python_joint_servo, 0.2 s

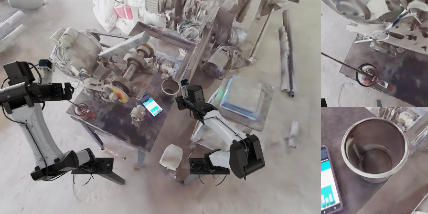R joints 24 72 44 -12 -2 5, 335 -156 154, 68 35 -64, 37 -92 -11, 44. L joints 24 70 105 -88 16 19, 238 368 366, 63 -1 -78, 0 -100 1, 95. Camera -171 -41 978, 48 -1 -88, 0 -100 1
right.servo_j([0.414, 1.250, 0.765, -0.214, -0.040, 0.095])
right.gripper.move(0.044)
left.servo_j([0.427, 1.228, 1.832, -1.541, 0.271, 0.329])
left.gripper.move(0.095)

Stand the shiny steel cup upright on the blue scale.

right.servo_j([0.344, 1.322, 0.824, -0.156, -0.093, 0.082])
right.gripper.move(0.045)
